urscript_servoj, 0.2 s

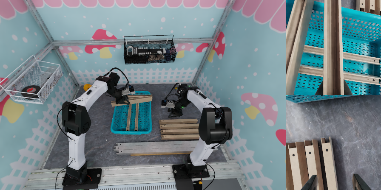R joints 0 102 79 -66 -26 -82, 326 -231 108, 0 44 -90, 99 -13 -6, 50. L joints -20 122 115 -68 35 57, 403 55 156, -2 -60 -80, -99 -11 11, 20. Camera -90 -22 795, 65 -3 -76, -4 -100 1
servoj([-0.0049, 1.7763, 1.3716, -1.1528, -0.4588, -1.4292]) # right
rq_move(120) # right
servoj([-0.3564, 2.1334, 1.9988, -1.1951, 0.6124, 0.9992]) # left
rq_move(202) # left

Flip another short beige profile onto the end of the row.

servoj([-0.0202, 1.8195, 1.4764, -1.2214, -0.6688, -1.2714]) # right
rq_move(25) # right
servoj([-0.3317, 1.9648, 1.7679, -0.9079, 0.8198, 0.7282]) # left
rq_move(255) # left
